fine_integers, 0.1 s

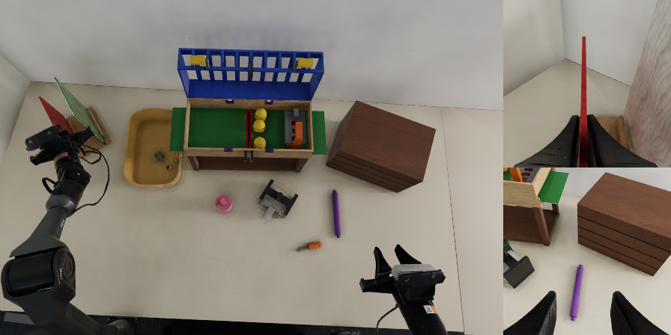R 236 -319 274, 81 13 -57, 16 -99 -1, 40. L 517 511 142, 75 52 -41, 57 -82 0, 4. Camera 195 -3 1002, 28 -2 -96, 5 -100 3
23554,-31922,27402,-27089,-2069,-14138,3954,51690,51125,14200,-22864,-7249,-14746,370

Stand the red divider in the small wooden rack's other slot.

23568,-31944,27420,-27094,-2070,-14132,4028,51386,51032,12958,-23000,-7260,-14575,0
